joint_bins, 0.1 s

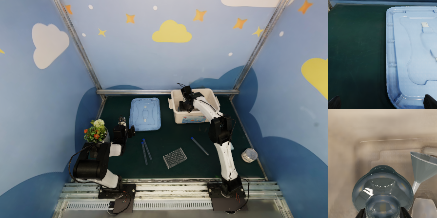R joints 21 136 125 -54 4 20, 530 -110 99, 42 11 -90, 4 -99 -10, 36. L joints -2 90 23 39 -6 -3, 382 312 70, 87 9 -48, 10 -100 -1, 96. Camera -119 50 884, 64 -1 -77, -1 -100 0

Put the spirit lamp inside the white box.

128 128 128 128 128 128 82 128 128 128 128 128 128 255
